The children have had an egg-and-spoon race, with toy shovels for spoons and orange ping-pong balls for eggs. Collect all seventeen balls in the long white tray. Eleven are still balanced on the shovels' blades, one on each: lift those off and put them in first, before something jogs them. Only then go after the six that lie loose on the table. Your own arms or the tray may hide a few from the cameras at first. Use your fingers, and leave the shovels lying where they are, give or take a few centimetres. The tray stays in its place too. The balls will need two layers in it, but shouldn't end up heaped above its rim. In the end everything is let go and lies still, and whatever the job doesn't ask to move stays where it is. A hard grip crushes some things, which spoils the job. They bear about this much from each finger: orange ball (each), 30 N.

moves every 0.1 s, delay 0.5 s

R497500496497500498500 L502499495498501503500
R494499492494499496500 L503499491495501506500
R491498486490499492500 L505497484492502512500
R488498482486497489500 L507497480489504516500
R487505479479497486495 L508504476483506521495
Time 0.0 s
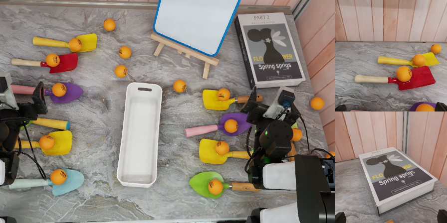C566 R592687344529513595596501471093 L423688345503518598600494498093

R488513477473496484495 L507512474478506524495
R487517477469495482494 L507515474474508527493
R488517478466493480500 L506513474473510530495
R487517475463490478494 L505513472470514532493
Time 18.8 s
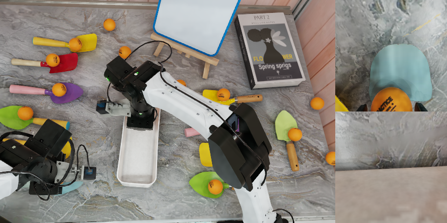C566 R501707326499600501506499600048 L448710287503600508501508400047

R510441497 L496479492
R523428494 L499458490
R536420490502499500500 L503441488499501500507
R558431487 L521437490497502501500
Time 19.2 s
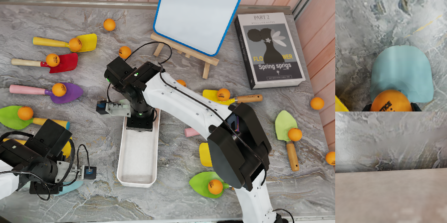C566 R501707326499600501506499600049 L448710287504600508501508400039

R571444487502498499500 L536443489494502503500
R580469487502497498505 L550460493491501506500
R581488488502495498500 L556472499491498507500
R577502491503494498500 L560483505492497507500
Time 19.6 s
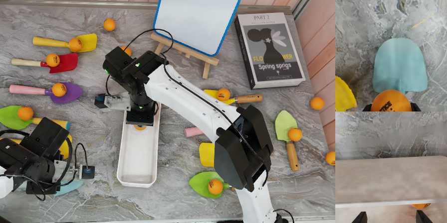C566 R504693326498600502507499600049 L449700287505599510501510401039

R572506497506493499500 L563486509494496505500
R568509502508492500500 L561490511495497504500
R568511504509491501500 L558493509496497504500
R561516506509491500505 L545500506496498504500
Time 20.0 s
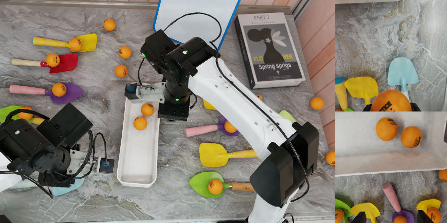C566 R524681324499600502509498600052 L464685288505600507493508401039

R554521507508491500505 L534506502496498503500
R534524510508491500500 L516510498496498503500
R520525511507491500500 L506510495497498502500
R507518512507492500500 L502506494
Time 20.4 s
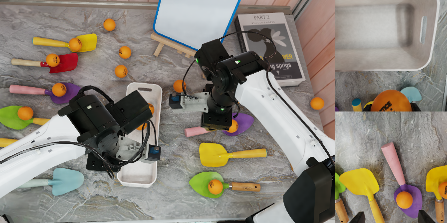C566 R552686321500600501510499600053 L490681296502600503493503400039

R502512511507494501500 L502503494
R500506509505496500500 L500503493
R500503505503497500500 L500503493
R501500503 L500503493
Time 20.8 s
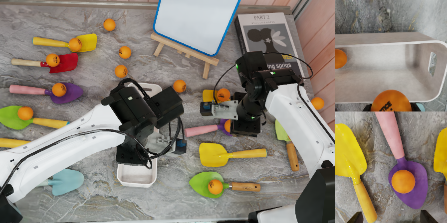C566 R566695321500600503508497600057 L498684298500600501493501400039

L500503493
L500503493
L500502494
R502500499 L500501496
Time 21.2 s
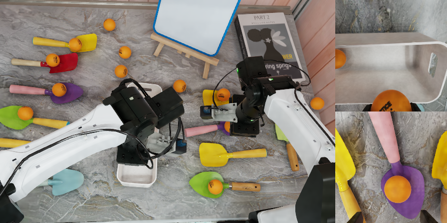C566 R567699324499600507504493600057 L498684298499600501494501400039

R502500499 L500501497
R501500498
R501500498
R501500498
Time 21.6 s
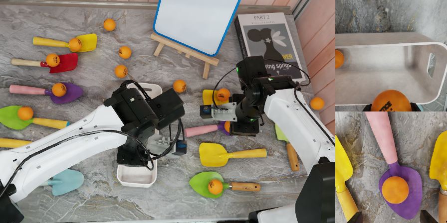C566 R567699324499600508503492600057 L498685297499600500494500400039

hold
hold
hold
hold
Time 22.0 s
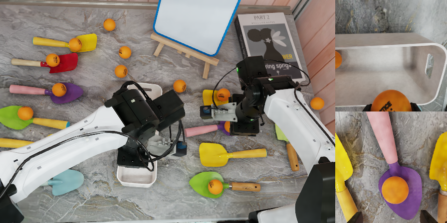C566 R567699324499600508502492600057 L498685296499600500494499400039

R501498500
R501498501
R501498501
R501498501
R500498501
R500498501
R500498501
R500498501
R500498501
R500498501
R501508503 L502511502
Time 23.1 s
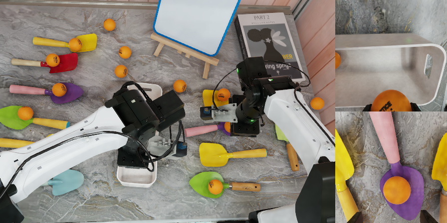C566 R567699324499600508501492600057 L499685296499600499494499400039

R502519506 L504522503
R503528507 L506535505
R502534508 L509542507
R500532508 L511540508
R499527508 L512535508502500497500
R499519507500500500495 L512523508503500497500
R499515505500500500495 L510516507503500497500
R500511502499500500493 L508510506502500497514
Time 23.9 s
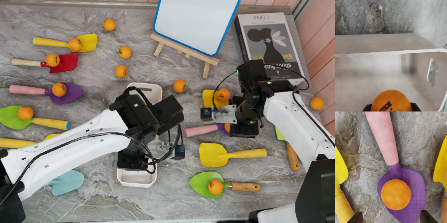C566 R568703325499600509502491600057 L498692296496600498494497400039

R500510499498500500493 L505508505501500498511
R500509498498500500493 L503505504501500499506
R500509497497500500493 L502504503
R500509497497500500493 L500491502
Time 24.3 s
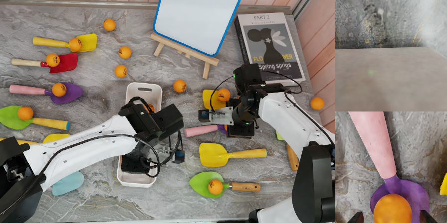C566 R567710327499600510502490600055 L500703297497600498494498400039

R500508497497500500493 L498479501
R500499496497500500494 L493457502
R500490494497500500500 L489438505
R499473491 L472431516
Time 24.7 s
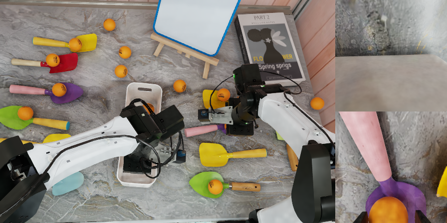C566 R567710327499599511502489599045 L501705297498600499494499400050

R497457490 L454431525502500499500
R487446486498500500500 L436449538502499500500
R477446480496501500500 L429467544502499502500
R463457473493501499500 L430484547503501502500
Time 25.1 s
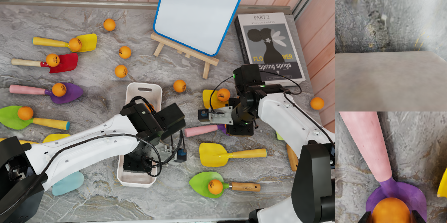C566 R567710327499599511502489599038 L501700297498600498494498400050

R456467469491503499500 L433493549504503501500
R452477469491505498500 L435497550506503500505
R451482471492507497500 L436498552507504500505
R449488475493508497500 L438501554508504500505
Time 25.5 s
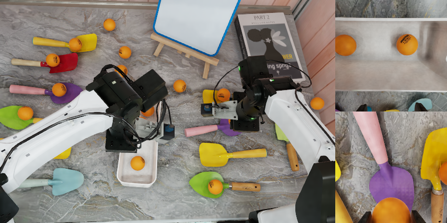C566 R565695327498599514501486599038 L486682309500600500500500400050

R447494478492508496500 L440504557508504500500
R447499480493509496500 L446512556507504500500
R447499481493509496500 L452518556506505500500
R446499481495509496500 L468523543506505500500
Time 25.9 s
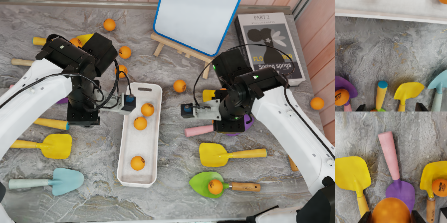C566 R550686320497599510497490599038 L467683321500600499505499400053

R445499482495509496500 L481525534506505500500
R448503483496508496500 L492520523505505500500
R452507484496507496500 L496518515503504500500
R464512487496507497500 L498511510502503500500
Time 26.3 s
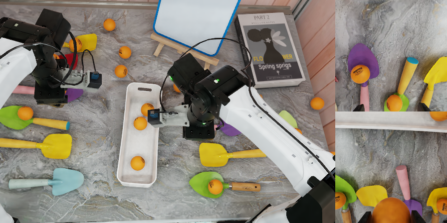C566 R531682313497600505498495600038 L447687336501600503508503400056

R472516490497506497500 L498506507
R484517494497505497500 L497502505
R489516497498504498500 L497502504
R492512500499503499500 L497502503
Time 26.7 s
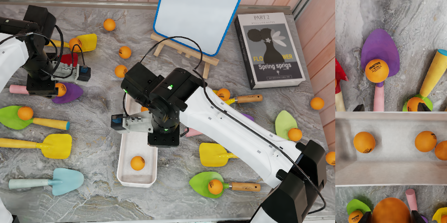C566 R510681307498600503501498600038 L441695345501600506505506400056

R494509500 L497502502
R495509499 L497502502
R496509498 L497502502
R496509498 L497502502
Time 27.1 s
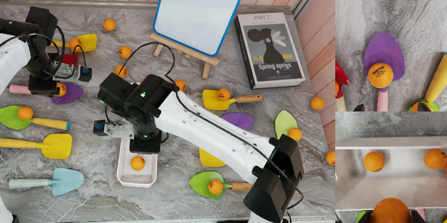C566 R505685304501600500504500600038 L441696346501600507504507400056

R496509498 L497502502
R496509497 L497502502
R496509497 L497502502
R496509498 L497502501
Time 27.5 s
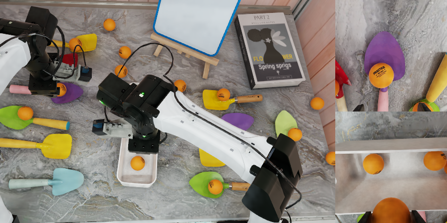C566 R504685305500600501505499600038 L441696346501600508504507400056

R496509498 L497501501
R496509498 L497500501
R496509498 L497500501
R496509497 L498500501
R496507498 L498500501
R497504498 L498500501
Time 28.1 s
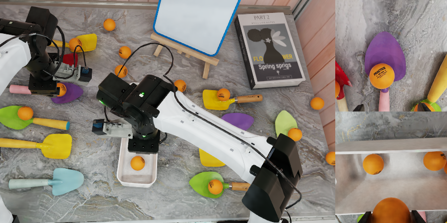C566 R504685305500600501505499600038 L441696346501600508503507400056

R498502499 L498500501
R498501499 L498500501
R498501499 L498500501
R498501499
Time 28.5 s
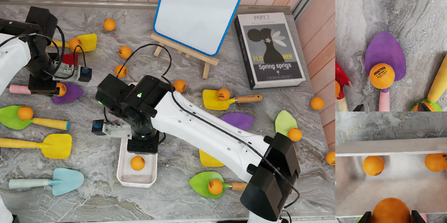C566 R504686305501600500506500600038 L441696346501600508503507400056

R498501499
R498502499
R498502499
R498501499
R499501499
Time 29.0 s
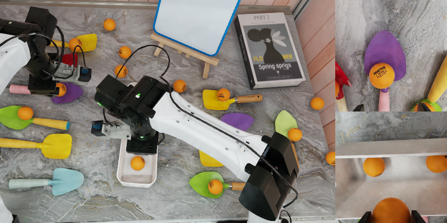C566 R504687304502600500506500600038 L441697346501600507503507400056

R499501499
R497512502 L499511505
R495523504 L498523509
R494536505 L498533512
R494543506 L498538511
R494540506 L499532509
R493534507 L500524508
R493524507 L501515506502500500495
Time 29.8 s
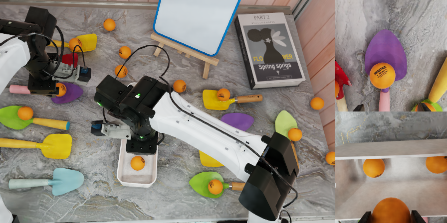C566 R503687305501600500506500600038 L441698347501600508503507400056

R494518506 L501510504502500500495
R497512504501500502511 L501507501501500500493
R499509503500500501511 L500505499500500500493
R500507502500500500508 L500504498500500500493
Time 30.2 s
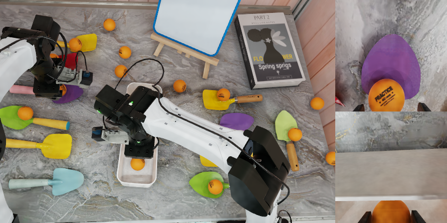C566 R502700305503600499506501600038 L440708350501600506503506400056

R501505501 L500504497499500500493
R503493500 L500504497499500500493
R505482499 L500503497499500500493
R510462496 L500491494
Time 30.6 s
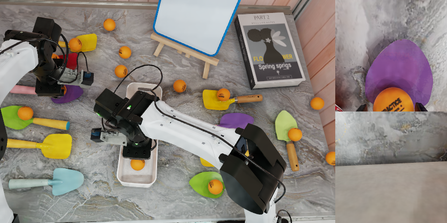C566 R501705306501600500506500600045 L440711352501600508503508400048

R515443493 L499479492
R533437482500502500500 L507460485
R550436473500505500500 L514441479500501500507
R567454464499508499500 L533430470502502500500
